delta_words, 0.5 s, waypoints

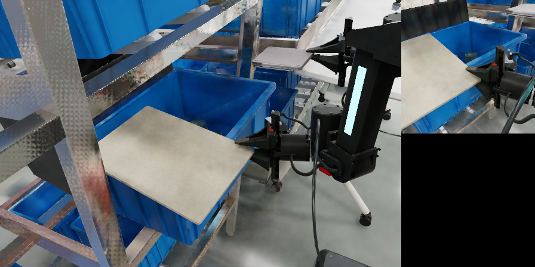R 278 344 753, -92 15 36, -14 -99 7, 12. L 87 459 530, -97 14 19, -12 -99 10, 20. Camera 610, 0 62 78, 100 0 0

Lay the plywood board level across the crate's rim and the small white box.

R right 0 tipaway 0 close 12 L right 1 down 3 near 5 ccw 1 open 12
